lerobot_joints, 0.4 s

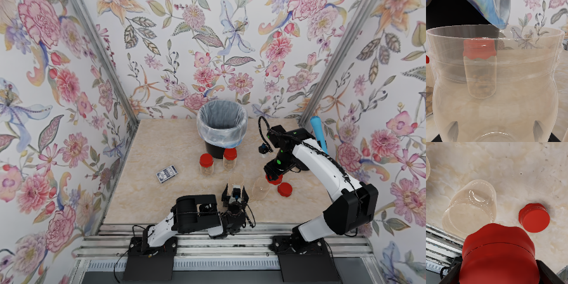R joints 19 87 82 -86 0 -13, 236 -221 187, 0 -1 -100, 53 -84 1, 66. L joints -80 127 44 76 -72 -7, 225 -55 85, 99 -13 -3, -13 -99 0, 72. Camera -141 49 872, 63 0 -77, -1 -100 0
{"right_j1.pos": 19.0, "right_j2.pos": 86.9, "right_j3.pos": 82.2, "right_j4.pos": -86.0, "right_j5.pos": 0.3, "right_j6.pos": -13.1, "right_grip.pos": 70, "left_j1.pos": -80.1, "left_j2.pos": 127.0, "left_j3.pos": 44.4, "left_j4.pos": 76.1, "left_j5.pos": -72.1, "left_j6.pos": -6.6, "left_grip.pos": 75}

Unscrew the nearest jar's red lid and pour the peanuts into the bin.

{"right_j1.pos": 40.0, "right_j2.pos": 98.2, "right_j3.pos": 92.7, "right_j4.pos": -85.4, "right_j5.pos": -0.1, "right_j6.pos": 8.0, "right_grip.pos": 50, "left_j1.pos": -80.7, "left_j2.pos": 135.9, "left_j3.pos": 44.2, "left_j4.pos": 85.5, "left_j5.pos": -72.9, "left_j6.pos": -5.9, "left_grip.pos": 55}
